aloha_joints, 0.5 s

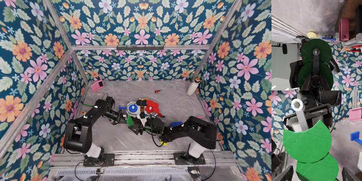R joints 58 97 28 64 -14 16, 194 86 149, 29 95 -10, 90 -31 -31, 74. L joints -11 87 57 -65 60 -85, 203 115 152, -22 -84 -50, 97 -25 -1, 13. Camera -119 62 883, 64 -1 -77, -1 -100 0
[-0.196, 1.512, 1.000, -1.135, 1.051, -1.482, 0.14, 1.015, 1.695, 0.496, 1.112, -0.245, 0.274, 0.79]

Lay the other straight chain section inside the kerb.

[-0.196, 1.512, 1.000, -1.135, 1.052, -1.482, 0.00, 1.016, 1.695, 0.500, 1.118, -0.243, 0.277, 0.79]
